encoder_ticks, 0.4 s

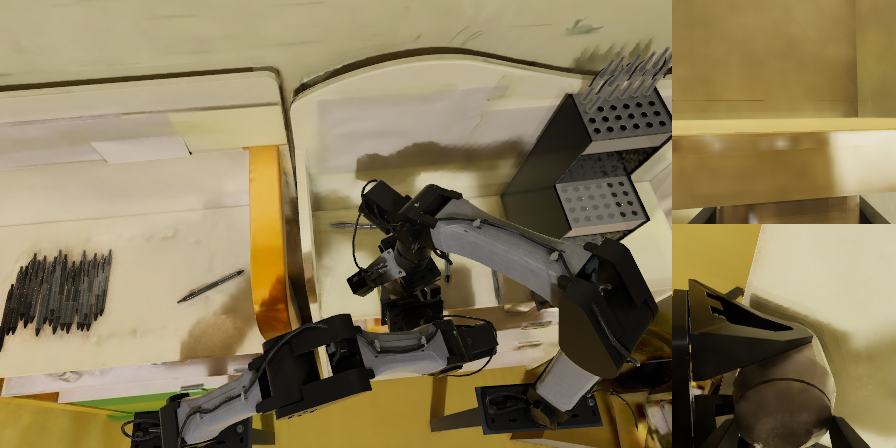R joints 42 103 77 -64 1 -70, 240 -91 73, 0 -2 -100, 93 37 -1, 56. L joints -78 137 95 -46 -62 92, 237 -89 22, 87 16 -46, -17 98 1, 69. Camera -37 50 876, 44 -2 -90, -7 -100 -1
2530,3219,2926,1316,2064,1255,56,1157,3602,3125,1523,1341,3097,69

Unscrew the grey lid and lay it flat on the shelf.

2527,3242,3008,1256,2054,1410,50,1157,3602,3125,1523,1341,3097,28
